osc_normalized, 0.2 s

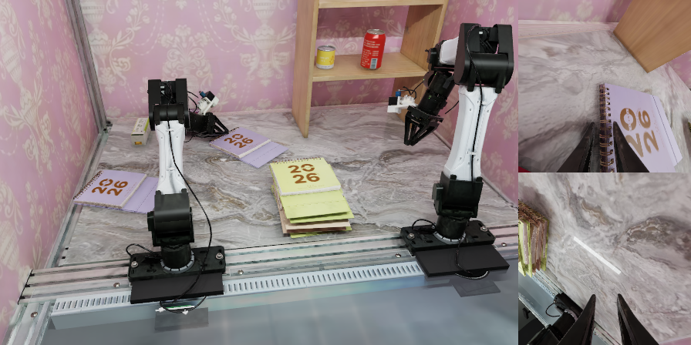R 293 -338 106, -10 37 -92, 48 -79 -37, 30. L 579 174 20, 25 -82 -51, -68 -53 51, 25. Camera -635 224 657, 83 -12 -55, -14 -99 0

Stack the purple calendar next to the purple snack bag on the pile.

[0.000, 0.000, 0.000, 0.000, 0.000, 0.000, 0.38, 0.000, 0.000, 0.000, 0.000, 0.000, 0.000, 0.58]
